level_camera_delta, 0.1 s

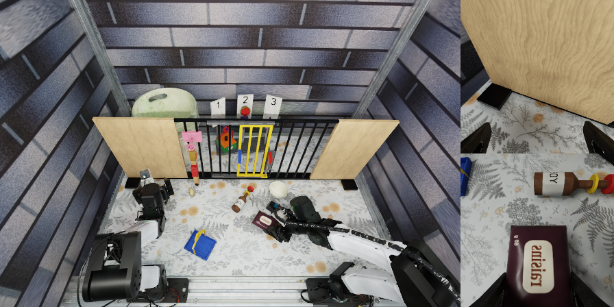R 164 837 342, -62 71 33, 52 6 85, 64. L -306 777 487, -33 35 87, 93 -3 37, 95. Camera 886, 1 77 64, 100 -1 0

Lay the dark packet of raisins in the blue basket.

R464484485487501509495 L500500500
